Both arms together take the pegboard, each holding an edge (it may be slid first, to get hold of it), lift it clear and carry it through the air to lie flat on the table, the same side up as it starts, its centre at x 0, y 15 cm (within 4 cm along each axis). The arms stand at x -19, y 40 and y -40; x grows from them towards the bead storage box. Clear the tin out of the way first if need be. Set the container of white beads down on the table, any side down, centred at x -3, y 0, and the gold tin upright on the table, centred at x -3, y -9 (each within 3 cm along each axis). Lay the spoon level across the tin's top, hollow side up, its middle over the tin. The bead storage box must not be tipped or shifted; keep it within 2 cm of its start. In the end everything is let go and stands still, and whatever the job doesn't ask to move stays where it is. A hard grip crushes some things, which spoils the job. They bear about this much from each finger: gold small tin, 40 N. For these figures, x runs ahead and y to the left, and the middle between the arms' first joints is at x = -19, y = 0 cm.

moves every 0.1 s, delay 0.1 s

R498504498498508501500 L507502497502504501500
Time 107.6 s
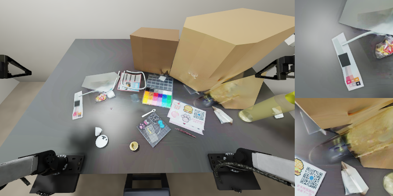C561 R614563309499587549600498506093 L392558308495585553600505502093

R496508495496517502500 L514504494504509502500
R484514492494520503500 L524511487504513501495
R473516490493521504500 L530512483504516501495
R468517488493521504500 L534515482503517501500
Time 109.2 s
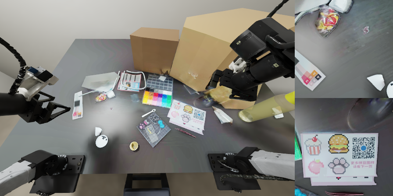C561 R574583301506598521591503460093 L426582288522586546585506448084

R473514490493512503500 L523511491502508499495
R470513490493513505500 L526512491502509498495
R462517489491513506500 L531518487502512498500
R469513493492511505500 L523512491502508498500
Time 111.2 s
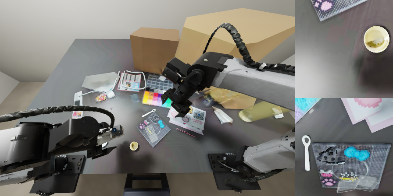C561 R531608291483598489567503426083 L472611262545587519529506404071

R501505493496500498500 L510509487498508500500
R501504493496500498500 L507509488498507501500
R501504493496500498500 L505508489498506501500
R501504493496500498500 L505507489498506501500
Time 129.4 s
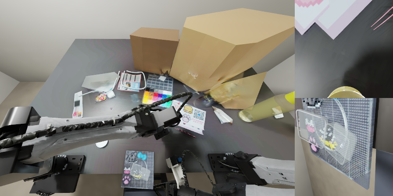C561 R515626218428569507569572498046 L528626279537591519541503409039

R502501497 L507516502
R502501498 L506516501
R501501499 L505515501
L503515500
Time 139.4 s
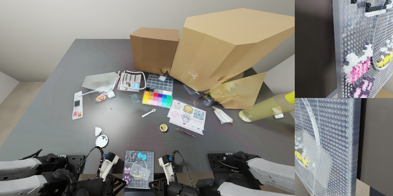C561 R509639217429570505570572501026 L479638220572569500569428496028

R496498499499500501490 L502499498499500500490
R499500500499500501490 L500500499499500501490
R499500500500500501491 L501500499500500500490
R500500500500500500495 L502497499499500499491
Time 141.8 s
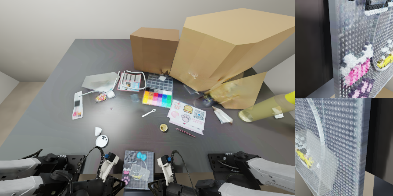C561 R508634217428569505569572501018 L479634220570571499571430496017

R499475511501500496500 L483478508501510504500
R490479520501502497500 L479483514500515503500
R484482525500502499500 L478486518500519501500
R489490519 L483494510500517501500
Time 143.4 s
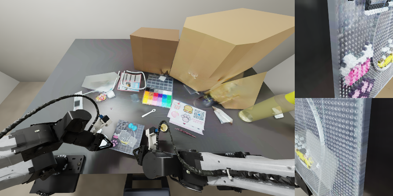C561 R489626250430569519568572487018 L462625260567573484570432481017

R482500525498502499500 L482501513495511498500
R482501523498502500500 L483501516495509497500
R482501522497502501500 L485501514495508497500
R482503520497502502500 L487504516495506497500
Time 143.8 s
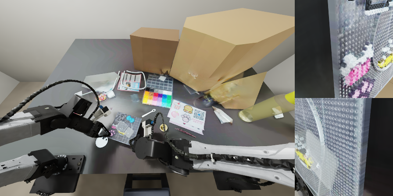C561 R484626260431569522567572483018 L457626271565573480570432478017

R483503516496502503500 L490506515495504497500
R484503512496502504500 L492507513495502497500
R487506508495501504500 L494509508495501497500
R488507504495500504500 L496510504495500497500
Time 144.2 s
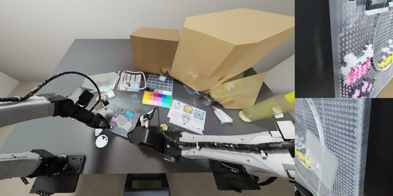C561 R481629267432569524566572479018 L454629279565573478569431477017

R490506500495500504500 L497510500495500497500
R491506498495500503500 L498509498495500497500
R492504496496499503500 L499508496495500497500
R492504496496499503500 L499507495495499497500
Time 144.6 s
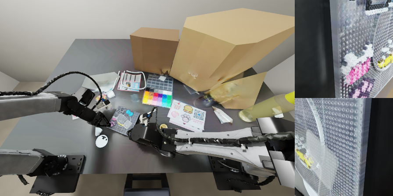C561 R480633269431569524565573478018 L454633281565573477569431477017

R493503495496499503500 L499506495495499497500
R494503495496499502500 L499505493495499497500
R495503494496499502500 L499504491494499498500
R496504494496499501500 L499503490493499498500
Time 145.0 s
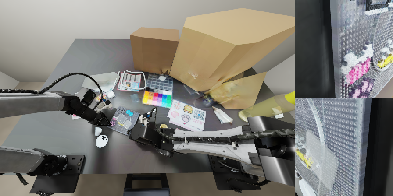C561 R479635270431569524565573477018 L453635282565572476569431477017

R497503494496499501500 L499502490493499498500
R496503494496499501500 L499502490494499498500
R496503494496499501500 L499501490494499499500
R496503494496499501500 L499501490494499499500
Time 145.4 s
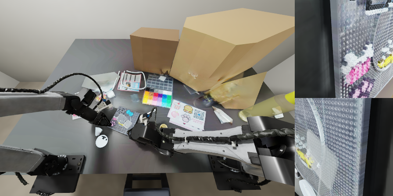C561 R480635270431569524565573477018 L453635282565572476568430478017

R496503494496499501500 L499501490494499499500
R496503493496499501500 L499501490494499499500
R497503494497499501500 L499501490495499499500
R497503495 L499501490495499499500
R498503496 L500500491496499499500
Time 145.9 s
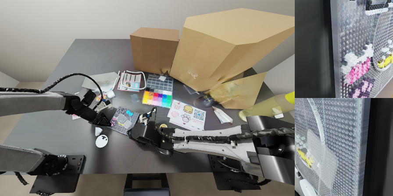C561 R479635270431568523564573476018 L453636282566571475568430479017

R498503496 L500500492496500500500
R499503496 L500500493
R498503496 L500500493
R499503496 L500500493
R499503496 L500500493
R498503496 L500500493
R498503496 L500500493
R498503496 L500500493
R499503496 L500500493
R499503496 L500500493
R498503496 L500500493
R499502497498499499514 L500499494497500500514
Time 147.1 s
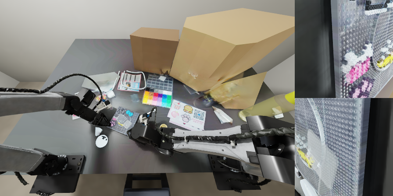C561 R479635270431568522564573476018 L453636282567570476568429480017

R500501497 L500498495
R502500498499499499511 L499498496499501501511
R507500499 L495500499501501504500
R509499499501500497500 L493499499501502504500
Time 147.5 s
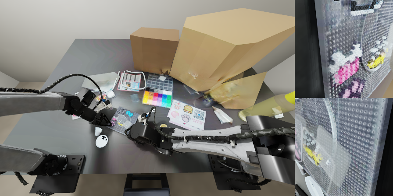C561 R477634269429567521562574476032 L454634282569567475565426482031

R512497499501501498500 L490498500501502504500
R519494497501500495500 L486490497498502505500
R527490494500498492500 L483482495496501506500
R529481493503492490500 L483475512501495509506
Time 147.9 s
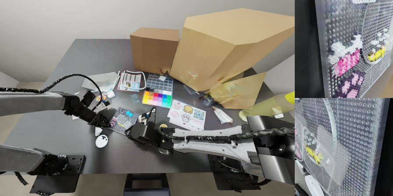C561 R479634269430568520564573475032 L452633279568568471567427485031

R526472493506485491500 L484472528508490512506
R523472500510480492500 L487475538512486515506
R523476506512477492500 L489482541512482518500
R522484509512475491500 L490491538510480521500
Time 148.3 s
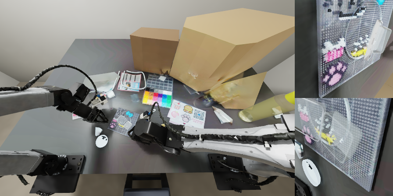C561 R485628268432572513571569489032 L449625287564575483574434487040

R520486509513474492500 L491496537509479522500
R518486508513473492500 L493497538510479522506
R518486507513472492500 L492496539511478522506
R518485507512472493500 L492495541512477521505
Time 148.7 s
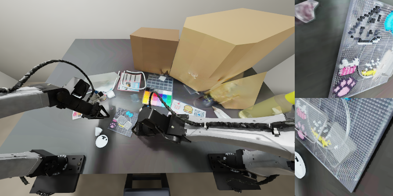C561 R489627273436577504576563512032 L448626292550587494587450499045

R519487507512472492500 L491493542513477521500
R521490506512472491500 L491492542514477521505
R521492506511471491500 L491491543514477521500
R522496505511471490500 L491492542513477522500
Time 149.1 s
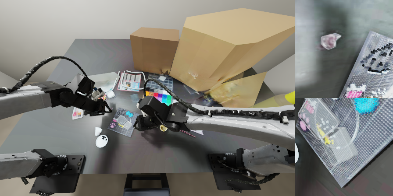C561 R491622277439579497573557537032 L448626299533594508593466512050

R524500505510472489500 L490494541512477522500
R525503504510472488505 L489495539512477523505
R525503504510472488505 L487495537512477523505
R524501505510472489500 L486494535512477523506
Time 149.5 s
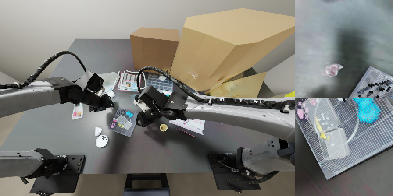C561 R494621281446584492564547560036 L448626307513597518595482527055

R525500505509472489500 L485493535512478523500
R525499505509472489500 L485492534512478524505
R525499505509472489500 L485491533512478524500
R525499505509472488500 L491488531512483519500
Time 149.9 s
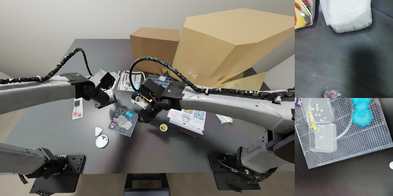C561 R497620286454588489550536579036 L448626315492597524590497543061

R526499506509472488500 L496486528512488514500
R527500507510473488500 L495486521510492510500
R528500508510473487500 L493487516508495508500
R528499508510473487500 L491490512506496507500
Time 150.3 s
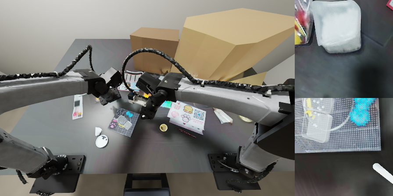C561 R499619289462592487530526592036 L450625319483594528587500550061

R527498509511473487500 L490490511506497506500
R529498509511473487500 L492491511506498506500
R529498509511473486500 L492491511506498505500
R528498510510473486500 L493491510505499505500
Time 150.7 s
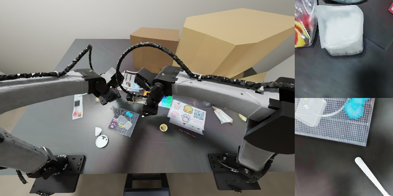C561 R502617294471595490507513599036 L449624320481594530586501551061

R527498510510475487500 L494494507504499504500
R526500505507481488500 L496497504502499503500
R525499504506483489500 L497499502
R523498504505484489500
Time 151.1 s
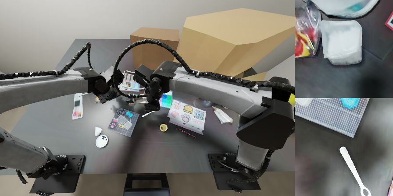C561 R504617297478597494488504599036 L447622321477592533585503552061

R521498505505484490500
R521498504504487490500
R519498503504490491500
R516497503503492493500
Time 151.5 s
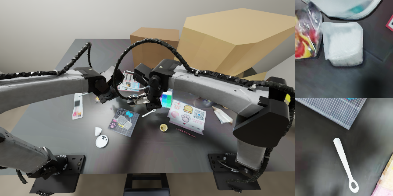C561 R505616300482598497476498597036 L447622321477592533585503552061

R514497501502495494500
R514498500501497494500
R514499498500498494500
R514499498499498494500
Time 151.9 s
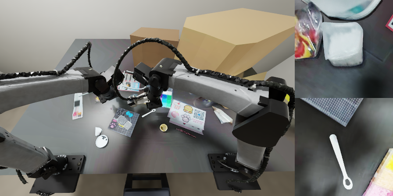C561 R505616301482598499472496596036 L447622321477592533585503552061

R514499497499499494500
R514499497499499494500
R513499497499500495500
R509499497499500496500
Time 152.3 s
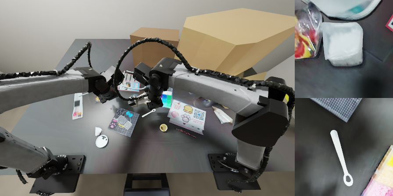C561 R507616300485599498471498596037 L447622321477592533585503552061

R506498498
R503498499
R500498500
R499498500
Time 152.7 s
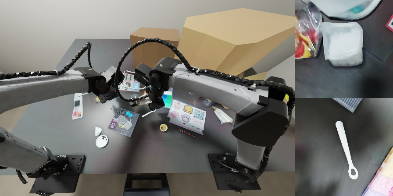C561 R509616300488599497471499596037 L447622321477592533585503552061

R498498501
R498498501
R498498501
hold
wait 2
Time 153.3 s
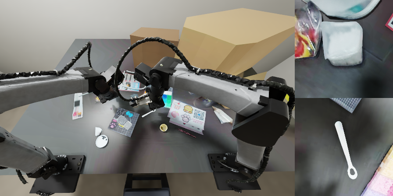C561 R509616300488599498471499596037 L448622321477592532585503552061

R500506500501495498500
R500512501502489495500
R495523501504483493500
R490534500505479491500
R486541498505482493496
